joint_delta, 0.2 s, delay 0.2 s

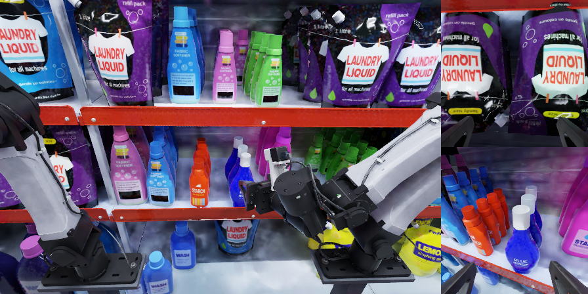R joints 94 61 16 17 69 31, 134 -72 158, 90 39 -18, 38 -92 -8, 84. L joints 95 94 82 -87 56 -78, 110 588 225, 83 -1 -56, 2 100 0, 92. Camera -326 40 519, 87 -3 -49, -3 -100 1

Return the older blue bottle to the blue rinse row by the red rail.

R505500484455512509501
